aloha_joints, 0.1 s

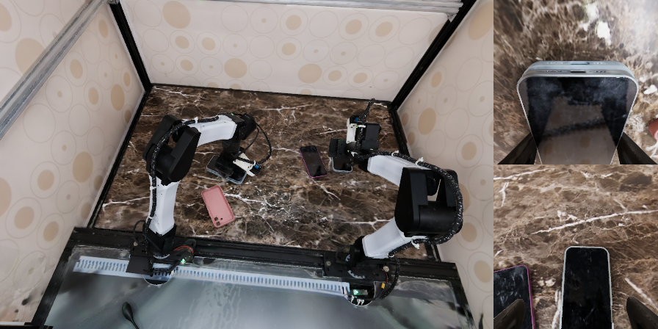R joints 3 90 46 0 1 0, 411 -285 87, 71 3 -70, 4 -100 0, 94. L joints -30 116 80 -58 -5 79, 310 133 26, 0 10 -100, -94 35 4, 71. Camera -194 33 858, 53 4 -84, 9 -100 2
[-0.530, 2.019, 1.397, -1.010, -0.082, 1.380, 0.75, 0.051, 1.569, 0.801, -0.002, 0.013, 0.007, 0.99]

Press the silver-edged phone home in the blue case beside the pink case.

[-0.530, 2.018, 1.398, -1.010, -0.082, 1.380, 0.86, 0.122, 1.435, 0.644, 0.074, -0.001, -0.013, 1.00]
